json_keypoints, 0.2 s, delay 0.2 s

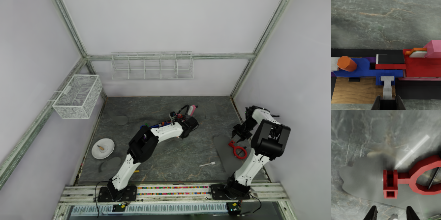R 289 -417 73, -15 21 -97, -81 -58 0, 35. L 389 -11 81, 68 28 -68, 40 -92 3, 17. Camera -114 58 871, 64 -2 -77, -2 -100 1
{"right": {"points": [307.5, -442.3, 188.8, 311.9, -400.7, 73.0, 266.9, -432.9, 72.9]}, "left": {"points": [307.8, -43.9, 162.9, 396.6, -27.9, 81.6, 381.7, 6.3, 80.6]}}

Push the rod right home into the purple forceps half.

{"right": {"points": [307.7, -442.3, 188.8, 311.7, -400.8, 73.0, 267.1, -432.8, 73.0]}, "left": {"points": [310.1, -44.1, 174.0, 394.6, -20.3, 91.4, 385.5, 0.4, 91.2]}}
